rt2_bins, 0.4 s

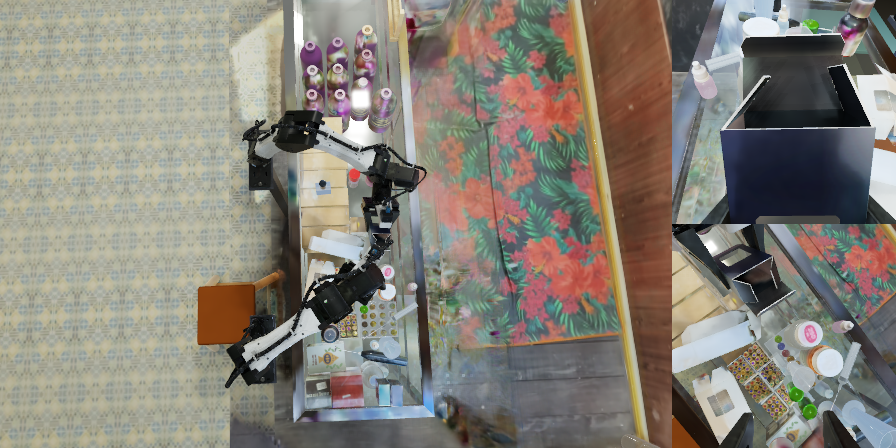R 314 -104 281, 36 31 -88, 79 -60 12, 41. L 371 42 127, -10 -86 -50, -99 5 12, 59. Camera 231 -161 1454, 1 16 -99, 100 -4 0

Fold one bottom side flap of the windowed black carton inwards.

0 136 180 117 141 130 172 163 128 124 131 104 119 103 100
